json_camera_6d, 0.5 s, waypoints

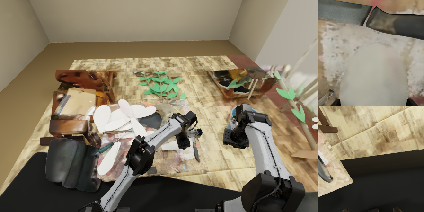R 350 189 710, 5 58 82, 95 22 -21, 44. L 142 222 860, 18 63 75, 18 73 -66, 65. Camera 838, 0 -66 -75
{"right": {"position": [0.350, 0.189, 0.710], "rotation": [0.307, -0.785, 0.538, 0.951, 0.225, -0.215], "gripper": 0.044}, "left": {"position": [0.142, 0.222, 0.860], "rotation": [0.967, -0.256, -0.018, 0.182, 0.732, -0.657], "gripper": 0.065}}

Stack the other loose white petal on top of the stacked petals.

{"right": {"position": [0.350, 0.189, 0.710], "rotation": [0.307, -0.786, 0.537, 0.951, 0.224, -0.215], "gripper": 0.044}, "left": {"position": [-0.050, 0.242, 0.831], "rotation": [0.763, -0.590, 0.264, 0.627, 0.576, -0.524], "gripper": 0.061}}
